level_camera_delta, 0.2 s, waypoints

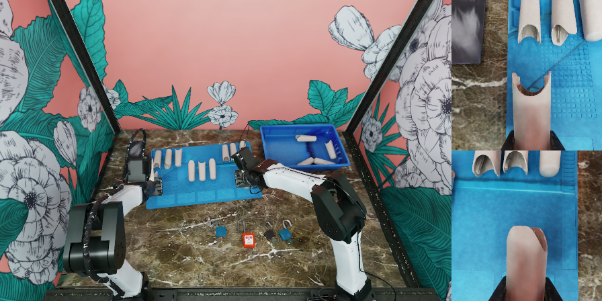R 84 829 540, -9 85 51, 99 3 13, 28. L -275 829 504, -7 81 58, 99 2 10, 27. Camera 891, 1 77 64, 100 -1 0

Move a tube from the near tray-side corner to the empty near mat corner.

R491487509506501504481 L500493504504501499482
